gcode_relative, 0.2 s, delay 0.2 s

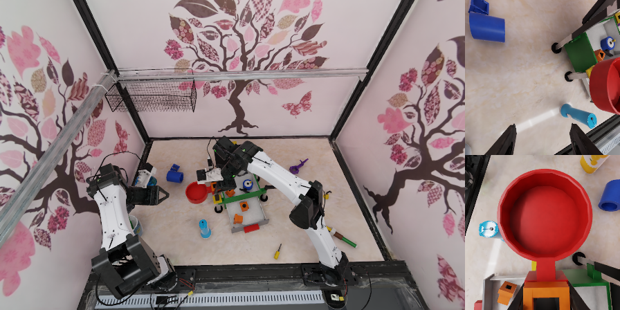R 285 121 199, -8 52 -85, 97 23 5, 37. L 252 335 205, 40 -46 -79, -24 -89 40, 54. Camera -125 60 888, 64 -1 -77, -3 -100 -1

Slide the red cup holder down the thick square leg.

T1 G91 G1 X-0.1 Y-1.1 Z3.6 A0.6 B-0.7 C-0.1 S0.0
T2 G91 G1 X0.0 Y0.0 Z0.0 A0.0 B0.0 C0.0 S54.2
